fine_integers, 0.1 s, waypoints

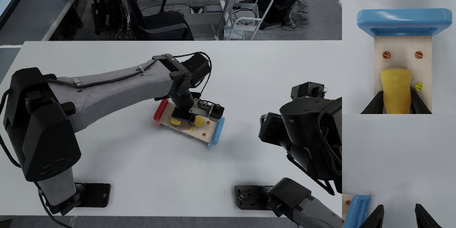R 205 -276 188, 66 -19 -72, -26 -97 2, 45. L 252 -74 80, -16 -39 -90, -92 39 -1, 37. Camera 60 2 563, 40 1 -92, 1 -100 -1
20467,-27574,18792,27929,-3595,11167,4498,25220,-7382,8000,15170,-23040,3506,3738

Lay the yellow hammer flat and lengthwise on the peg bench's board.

20389,-27490,18764,27955,-3517,11077,4566,25017,-7185,8000,15181,-23076,3501,5166
